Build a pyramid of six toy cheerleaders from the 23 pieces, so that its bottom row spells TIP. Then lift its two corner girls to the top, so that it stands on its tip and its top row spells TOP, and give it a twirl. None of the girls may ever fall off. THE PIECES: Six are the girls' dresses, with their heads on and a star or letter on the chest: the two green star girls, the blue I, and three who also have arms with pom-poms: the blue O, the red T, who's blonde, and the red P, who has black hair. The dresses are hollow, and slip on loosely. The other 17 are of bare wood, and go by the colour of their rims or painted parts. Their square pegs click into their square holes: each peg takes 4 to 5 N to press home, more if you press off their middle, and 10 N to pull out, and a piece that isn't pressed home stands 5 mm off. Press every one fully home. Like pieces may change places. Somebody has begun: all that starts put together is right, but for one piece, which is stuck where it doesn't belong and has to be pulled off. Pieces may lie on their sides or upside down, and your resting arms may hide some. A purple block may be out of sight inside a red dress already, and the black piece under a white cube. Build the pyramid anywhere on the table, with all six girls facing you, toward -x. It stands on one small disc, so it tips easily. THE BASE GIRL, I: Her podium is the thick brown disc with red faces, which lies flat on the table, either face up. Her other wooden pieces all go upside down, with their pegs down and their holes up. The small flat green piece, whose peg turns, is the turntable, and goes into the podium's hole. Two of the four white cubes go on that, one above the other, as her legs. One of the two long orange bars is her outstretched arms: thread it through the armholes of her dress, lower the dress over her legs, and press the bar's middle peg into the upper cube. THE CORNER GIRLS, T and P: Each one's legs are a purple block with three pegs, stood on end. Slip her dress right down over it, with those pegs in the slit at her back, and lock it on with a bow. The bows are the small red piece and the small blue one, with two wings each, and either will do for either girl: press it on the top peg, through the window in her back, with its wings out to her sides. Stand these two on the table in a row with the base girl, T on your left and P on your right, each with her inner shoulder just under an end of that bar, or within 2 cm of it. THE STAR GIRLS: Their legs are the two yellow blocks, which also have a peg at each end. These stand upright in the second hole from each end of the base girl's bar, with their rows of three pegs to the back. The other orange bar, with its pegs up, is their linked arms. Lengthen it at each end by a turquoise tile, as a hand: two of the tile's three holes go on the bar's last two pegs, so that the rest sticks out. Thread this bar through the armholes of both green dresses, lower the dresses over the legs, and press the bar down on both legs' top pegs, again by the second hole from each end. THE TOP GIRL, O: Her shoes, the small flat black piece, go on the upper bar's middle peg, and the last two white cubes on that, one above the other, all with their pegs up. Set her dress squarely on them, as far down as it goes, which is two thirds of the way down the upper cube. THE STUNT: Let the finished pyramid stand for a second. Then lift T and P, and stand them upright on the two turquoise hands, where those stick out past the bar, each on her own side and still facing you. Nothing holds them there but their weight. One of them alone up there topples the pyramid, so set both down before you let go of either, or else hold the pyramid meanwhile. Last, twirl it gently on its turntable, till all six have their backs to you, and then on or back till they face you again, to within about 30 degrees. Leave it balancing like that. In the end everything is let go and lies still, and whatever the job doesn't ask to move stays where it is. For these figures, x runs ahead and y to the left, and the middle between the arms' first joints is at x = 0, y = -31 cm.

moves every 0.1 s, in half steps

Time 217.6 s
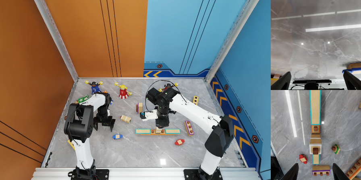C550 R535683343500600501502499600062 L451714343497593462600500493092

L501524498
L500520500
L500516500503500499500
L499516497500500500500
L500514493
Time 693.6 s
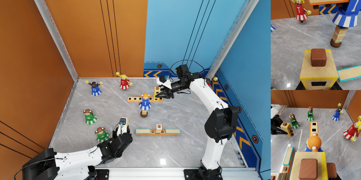C550 R529660380414550502502498600043 L486692346515542589598501483031

R500522500 L501490503
R500520500 L501490503
R500520500 L501490503
R501518498 L501490503
R501518498 L501492503
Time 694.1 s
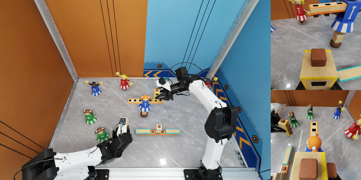C550 R529664380414550502502499600043 L486692346516542590598500482031

R501516498505500503490 L501494503
R499516497505500503490 L501494503
R499516497505500503490 L501494503
R498514499505500503490 L501494503
R500514500506500502490 L501496503
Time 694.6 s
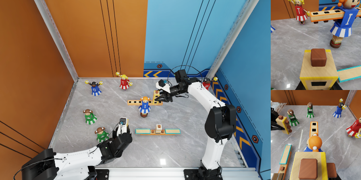C550 R529669380413550502501499600043 L486692346516541590598500482031

R501516498506500502490 L501494503
R501514498 L501496503
R501514498 L501496503
R501512498 L501496503
R501514498 L501496503
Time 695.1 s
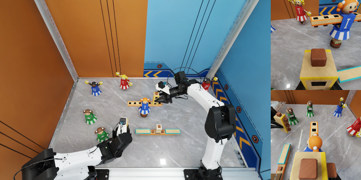C550 R529672380413549502501499600043 L486692346516541590598500483031

R502514494502500501490 L501496503
R502512494 L501496503
R502508494 L502496501
R503506495 L502496501
R502502497
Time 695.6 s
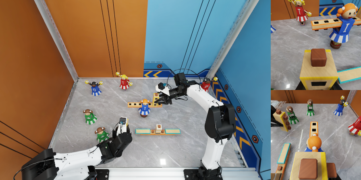C550 R529674380413549502501499600043 L486691347516541590599500483031

hold
R500500496
R500500496
R500500496
R500500496
R500500496
R500498496
R500494496
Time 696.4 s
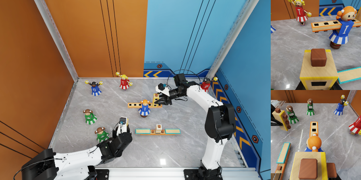C550 R529675379413549502501499600043 L486691347516541590599500483031

R501490498
R501488498
R501488498
R501488498
R501488498
R501490498
R501488498
R501490498
R501492498
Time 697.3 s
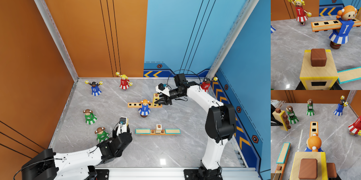C550 R529675379413549502501498600043 L486691347516541590599500483031

R501494498
R501494498
R501494498
R501494498
R501494498
R500494500
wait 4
R500502500
R502504501
R502508501498500499490
R501510503
R501514503496500500490
R501516503
R501518503
R501522503494500498490
R501522503494500498490
R501524503494500498490
R501524503494500498490
R501524503494502498490
R501524503494502498490
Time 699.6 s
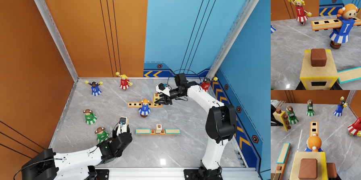C550 R529674379413549502501497600043 L486691347516541590599500483031

R501524503494500498490
R500522504494500498490
R500520504494500498490
R500520504494502498490
R500520504494502498490
R500520504494500498490
R500520504494500498490
R500520504494500498490
R500520504494502498490
R500520504494502498490
R500520504494500498490
R501520503494500498490
R501520503494500498490
R501520503494500498490
R501520503492500497490
R501520503492502497490
R501520503492502497490
R500520504494502498490
R500520504494500498490
R500520504494500498490
R500520504494500498490
R500520504494502498490
R500520504494502498490
R500520504494500498490
R500520504494500498490
R500520504494500498490
R500520504494502498490
R500520504494502498490
R500520504494500498490
R500520504494500498490
R500520504494500498490
R500520504494502498490
R500520504494502498490
R500520504494500498490
R500520504494500498490
R500520504494500498490
R500520504494502498490
R500520504494502498490
R500520504494502498490
R500520504494500498490
R500520504494500498490
R500518504494500498490
R501516503
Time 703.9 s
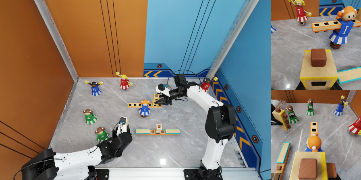C550 R529675379413549502501498600043 L486691347516541590599500483031

R501514503
R501512503
R501512503
R501512503
R501512503
R501512503
R499510502
R499506502
R502504501
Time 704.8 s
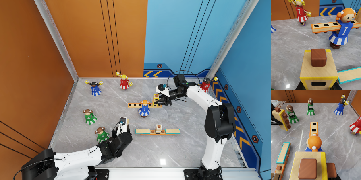C550 R529676379413549501501500600043 L486691347516541590599500483031

R502504501
R502504501 L508466514500498504490
R502504501 L514432530502496508490
R501504503 L530400557507492504490
R501504503 L535400572510490504490
L536422582509488508490
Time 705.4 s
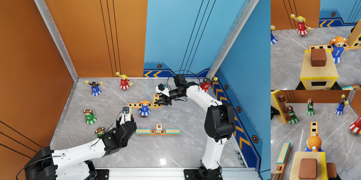C550 R529676380413549501501500600043 L493673356513535593599497488031

R500504500 L534432588508488510490
R500504500 L532434591510488506490
R500504500 L530432595511488505490
R500504500 L526452590513488501490
R500504500 L525468587514490500490
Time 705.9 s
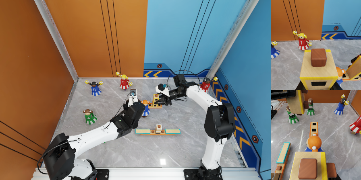C550 R529676380413549501501500600043 L499659373504529595600498496031

R500504500 L515488559510494499490
R502504501 L511510542507496500490
R500504500 L509520530507498497490
L508534524506498499490
R500504500 L504544517
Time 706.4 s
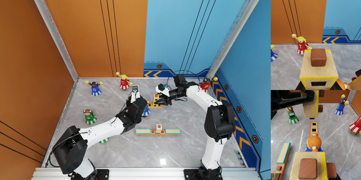C550 R529676380413549501501500600043 L501660382501526597600497500031

R500504500 L499542509
R500504500 L497542505
L497542505498500503490
L498542503
L496540502497500505490
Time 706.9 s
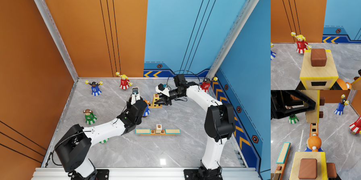C550 R529676380413549501501500600043 L502664382501525597600496500031

L496540502496500507490
L494542501496500507490
R502504501 L494544501496500507490
R502504501 L494544501496500507490
R502504501 L496536502496500507490
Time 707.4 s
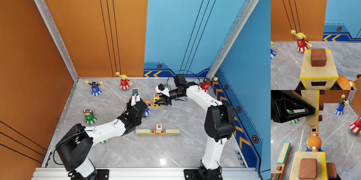C550 R529676380413549501501500600043 L501667382500526597600498500031

L496530502497500505490
L496526502
L496526502
L496526502
L496526502
L496526502
L496524502
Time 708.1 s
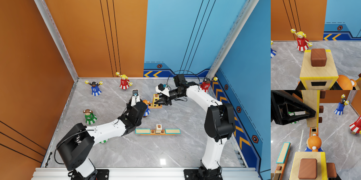C550 R529676380413549501501500600043 L501670382500526596600499501031

L497516501
L500506500
hold
hold
hold
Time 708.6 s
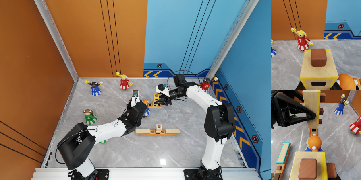C550 R529676380413549501501500600043 L501671382499527596600500501031

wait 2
L502506501
L501512503
L501514503
L501512503
L502504501
hold
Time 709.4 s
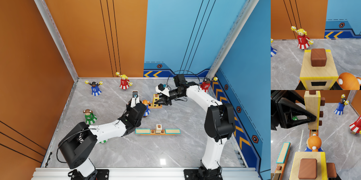C550 R529677380413549501501500600043 L500673382499527596600500501031

hold
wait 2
L502502501
L502506501
L502508501499500502490
L503510502498500503490
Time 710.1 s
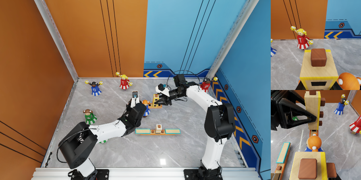C550 R529677380413549501501500600043 L500674383499527596600500501031

L503512502
L503510502
L503508502497500501490
L502508501
L502510501496500502490
L502512501
L502512501
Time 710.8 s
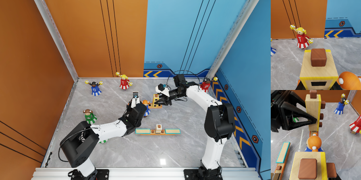C550 R529677380413549501501500600043 L500675383499528596600501501031

L502510501
L502508501
L502508501
L502508501
L502508501
L502508501
L502508501
L500506500
L500504500
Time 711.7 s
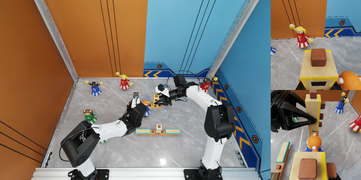C550 R529678380414550501502500600043 L501676383499528596600502501031

R498494499
R498494499
R498494499 L503502499498502499490
R498494499 L503502499499502497490
R498494499 L503502499500502496490
R498494499 L504502500502504494490
R498494499 L504504500502504494490
R498494499 L503504499502502494490
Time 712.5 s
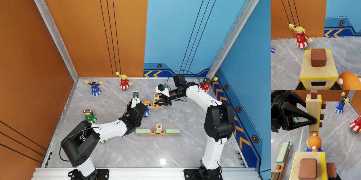C550 R529678380413550501502500600043 L501676383500528596600501500031

R498494499
R498494499
R498494499
R498494499
R498494499 L498496499
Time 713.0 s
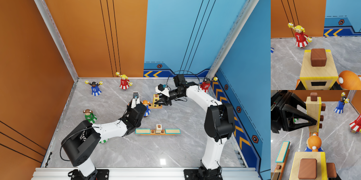C550 R529678380413550501502500600043 L501677383500528596600500500031

R498496499 L500496500
R498496499 L500494500
R498496499 L500494500
R498496499 L500494500
R498496499 L500494500
R498496499 L500494500
R498496499 L500494500
R498496499 L500494500
R498496499 L500494500
R498496499 L500496500
R498496499 L500496500
R498496499 L500496500
R498496499 L500496500
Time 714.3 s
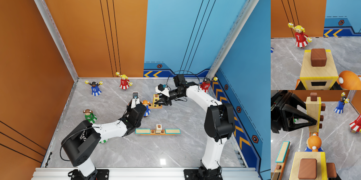C550 R529678380413550501502500600043 L501677383500528596600499500031

R498496499 L500496500
R498496499 L500496500
R500496500 L500496500
R500496500
R498496499 L500496500
R501510498497502498490 L498520496494502506490
R506524499494502494490 L497542493489502510490
R506524499494502494490 L497542493489502510490
R508534498491504492490 L495556490486502515490
R509542496490504489490 L494570487481504519490
R509550496489504488490 L492582486479504522490
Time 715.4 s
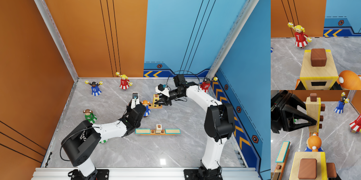C550 R529678380413550501502501600043 L501678383501528596600499499031

R512552496489504488490 L492584486479504522490
R512556496487504487490 L491592485475504524490
R512558496486506484490 L491596485474504526490
R512562496486506484490 L489600484472504529490
R515566495486506481490 L489604481472504529490
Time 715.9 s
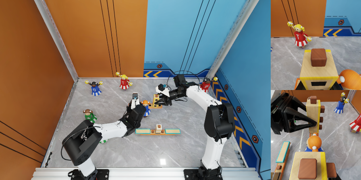C550 R530678380413549501502501600043 L501679383501528596600498499031

R517568496486506481490 L487606480471504531490
R518572497485506479490 L487612480470504533490
R518574497485506479490 L488614478468504532490
R518574497485508479490 L486614477468504532490
R518574497485508479490 L486614477468504532490
R518574497485506479490 L486612477468504532490
R518574497485506479490 L486614477467504533490
R518574497485508479490 L486614477468504532490
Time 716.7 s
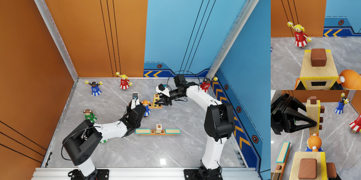C550 R530678380413549501502502600043 L501679383501527596600498500031

R518574497485508479490 L488612478468504532490
R517574496485508479490 L488612478468504532490
R517574496485508479490 L488612478468504532490
R518574497485508479490 L488612478468504532490
R517574496485508479490 L488612478468504532490
R517574496485508479490 L488612478468504532490
R517574496485508479490 L488612478468504532490
R515556498489506484490 L489584484477504525490
R512538500493504488490 L493558488484502518490
R509522501497504493490 L495534492490502512490
R503504502501502498490 L499508497497502505490
R503504502 L499510497
R502506501 L499510497497502505490
R503506499 L499510497497502505490
R503506499 L499510497497502505490
R503506502 L499512497497502505490
R502506501 L499510497497502505490
R502506501 L499510497497502505490
R503506499 L499510497495502504490
R502506501 L499510497497502505490
R502506501 L499510497497502505490
R502506501 L499510497497502505490
R503506502 L499510497497502505490
R503506502 L499510497497502505490
R502506501 L499510497497502505490
R502506501 L499510497497502505490
R502506501 L499510497497500505490
R502506501 L499510497497500505490
R503506499 L499510497497500505490
R503506499 L499510497495502504490
R502506501 L499510497495502504490
R503506499 L499510497497500505490
R503506499 L499510497
R502506501 L499510497
R502506501 L499510497
R503506499 L499510497
R502506501502502497526 L501504498499502502526
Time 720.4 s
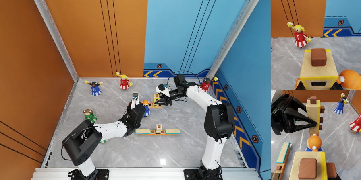C550 R530678380413549501502502600044 L501679383501527596600498499032

R502506501502502497526 L503498502501502498526
R504506498499500497523 L500500500500500500523
R507510493 L496496502
R519504489496500495500 L494494487500496500500
R531498484494498494500 L491490473
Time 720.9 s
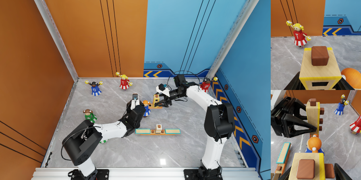C550 R530677379412548500501502600067 L501680383502529596600499498056

R543490485497500493500 L493486460500494500500
R549482491499500494500 L491480454500494500500
R548478492502500494500 L496482455500494500500
R540476493502498494500 L493488460500494500500
R533482490502498494500 L492492469500494500500
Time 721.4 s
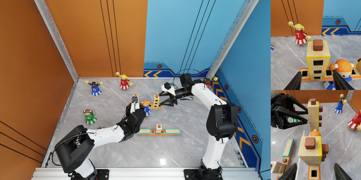C550 R538674379412548500502503600067 L501676375504528596600498497056

R526488493 L494496480502494501500
R522494495500500496500 L493496488502494501500
R521492501 L494496494502494501500
R521494504 L495494497500494500500
R520494506503502495500 L497494498
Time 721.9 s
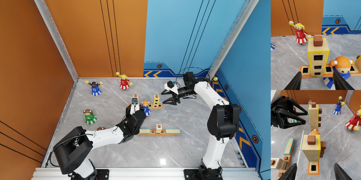C550 R541670380412548501502501600067 L501677373503529596600499497056

R518500505502502494500 L498492496
R514508500499502494500 L499490497
R512508500499502494500 L499490497504496498500
R510508499499500494500 L498488499504496498500
R508508498499500494500 L498488499504496498500
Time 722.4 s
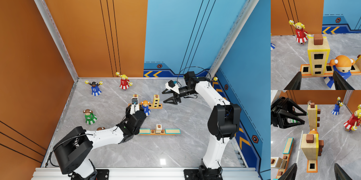C550 R542670380412547502502500600067 L501677373503529596600499497056

R508508498499500494500 L498488499504494498500
R507508500499502494500 L501488498504496498500
R507508500499502494500 L498488499504496498500
R508508498497502493500 L499488497504496498500
R508508498497502493500 L498488499504496498500
R508508498497500493500 L498488499504496498500
R508508498497502493500 L499488497504496498500
R508508498497502493500 L501488498504496498500
R508510498497502493500 L501488498504496498500
R508510498497502493500 L498488499504496498500
R508510498497502493500 L498488499504496498500
R508510498497502493500 L498488499504496498500
R508510498497502493500 L501488498504496498500
R509510496497502493500 L501488498504496498500
R508510498497500493500 L498488499504496498500
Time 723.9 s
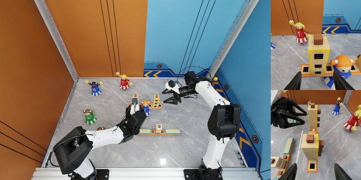C550 R542670380412547502502500600067 L501677373503529596600499497056

R508508498497500493500 L498488499504496498500
R507508500499500494500 L500488500504496498500
R506508502 L500488500504496498500
R505510503 L500488500504496498500
R505510503 L500490500
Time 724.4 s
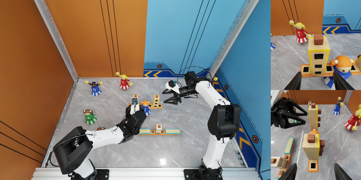C550 R542669380412548501502501600067 L500677373503529596600499497056

R505510503 L500488500
R506510502 L500490500
R506510502 L500490500
R505510503 L500492500
R512490481494504487500 L477496480494494498516
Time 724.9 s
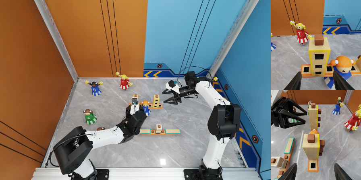C550 R542670380412548501502501600067 L500677373502528596600499498060

R518470461490506479500 L453498463487492499516
R522450443486508474500 L432504447478490500509
R521442445489508476500 L437514453479492503500
R519430441495508478500 L435526449476492504500
R520432439497510479500 L433532445475492506500
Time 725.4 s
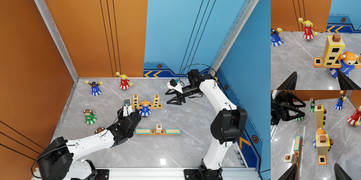C550 R545663374417555501505506600067 L491673366500534594600495501071

R519432436498510477500 L427526437475494503500
R517442447498508480500 L441518448480494502500
R517442447500512478500 L438526449476494497500
R518446442499514476500 L433536448470492495500
R520446439500518474500 L425540443467490493500
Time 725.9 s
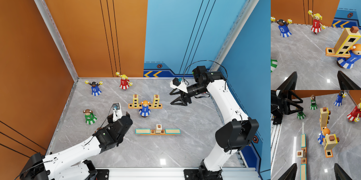C550 R548651364424564506513507599067 L478672355498543590599490507071

R515440443503528469500 L420536444463486484500
R513440446504538464500 L418540446459482479500
R505464444495542463500 L425546457455480474500
R505486444488546464500 L439546466456478472500
R508516443478550464500 L449542468457478470500
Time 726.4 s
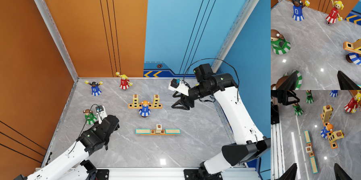C550 R546642352438577516529504596067 L462677348494561579594477524071

R511536445475552465500 L456536465458476469500
R517546444476556463500 L458528459460474465500
R523544446481558462500 L460524455462474466500
R528536449489562465500 L465522451463472465500
R531530451495564466500 L467522448463472465500
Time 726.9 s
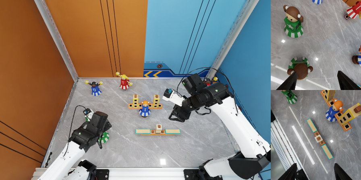C550 R545650339460590516554510584067 L451683343494577564581467548071

R534524458505566470500 L472518444463472465500
R534520462511568471500 L476516442466472464500
R534514469520568477500 L482510439466470464500
R534508477526570481500 L485510438466470464500
R531500484534568488500 L489506436468470465500
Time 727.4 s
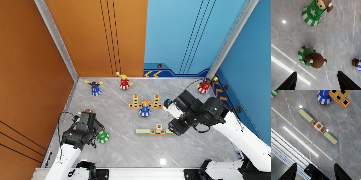C550 R546655328479594525575499566067 L445685335498586551563461567071

R528492489538568496500 L491504435469470463500
R520486494542566505500 L495502433469470463500
R517480496545566512500 L497498434470468462500
R510476499544562521500 L503494436472468463500
R503472502544560528500 L508490436473470461500
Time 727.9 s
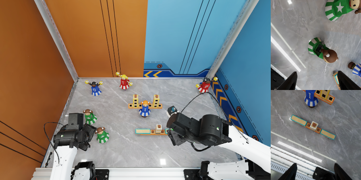C550 R546655320489589545591491541067 L441685325505592539537462585071

R501472506544558535500 L509486442475468461500
R500470507545554538500 L507482445477466462500
R503490514548550533500 L507480455481466462500
R506506520550548529500 L507480467484466461500
R490526531549540527500 L505484484489466462500
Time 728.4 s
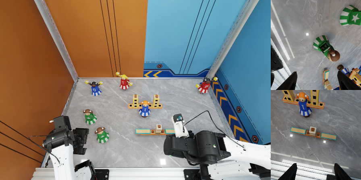C550 R545658316492576564599497516067 L437682318514593534502466594071

R469532537548530528500 L503486499490466463500
R462518537542522527500 L506488506493474470500
R451520543537514524500 L505488510494476472500
R445524546536510521500 L504488512494474472500
R444538550534508517500 L499488516494470472500
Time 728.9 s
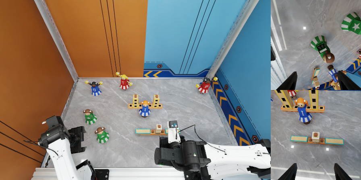C550 R539669320493566575600503507067 L436682320521592534480470593072

R453524544532506513500 L500488514495476478500
R461524546532508513500 L505492522494476475500
R469528549534510514500 L507494530492474471500
R477540552533512512500 L508496536490472467500
R484546551531512508500 L513500546486470463500
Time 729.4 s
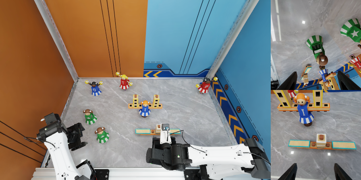C550 R533682326495560580600504504067 L434683325528590534463478590072

R489542550529510507500 L519504552483470460500
R493524541526508507500 L520500543485474467500
R501518536524506503500 L519504538488478471500
R505512534521504501500 L516504531489482476500
R513514532520504498500 L518506528491486477500
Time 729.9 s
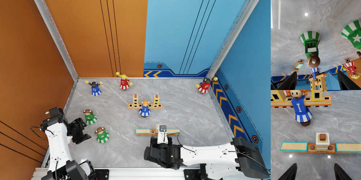C550 R533693331497557582600504502067 L436686333537588531450490586072

R512506526518504497500 L516506520490488482500
R509494520517504499500 L518508509491492485500
R508486517517506499500 L520512498490496486500
R512484515515506498500 L523518491490498486500
R516486512515506495500 L523524486487500487500
